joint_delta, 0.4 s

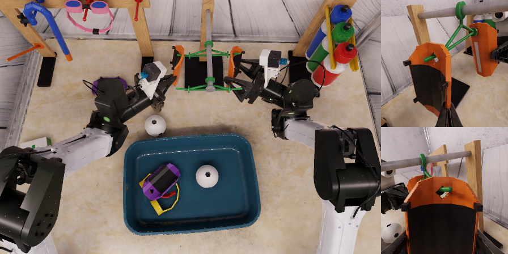R joints 5 142 81 74 -59 24, 540 -115 142, 43 89 13, 89 -40 -21, 73. L joints -17 122 67 47 30 10, 513 54 143, 66 -74 -13, -75 -65 -10, 5. Camera 154 -4 754, 34 1 -94, 2 -100 0

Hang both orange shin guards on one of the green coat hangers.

R502501500499501498487 L498508509502503497495
